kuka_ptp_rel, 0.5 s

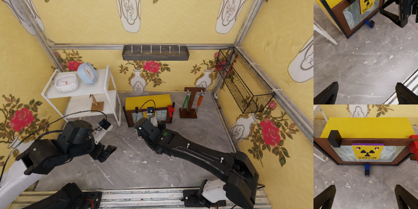R joints 54 85 65 -27 35 33, 311 -42 198, 80 12 -59, 13 -99 -2, 92. L joints -39 54 62 -60 0 1, 194 151 237, 49 -39 -78, -64 -77 -1, 91. Camera -63 -63 801, 65 -2 -76, -2 -100 1

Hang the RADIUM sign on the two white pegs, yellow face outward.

R: PTP_REL {A1 -0.41, A2 0.93, A3 0.36, A4 1.74, A5 -0.92, A6 -0.42}
R: GRIP(92.0)
L: GRIP(91.7)
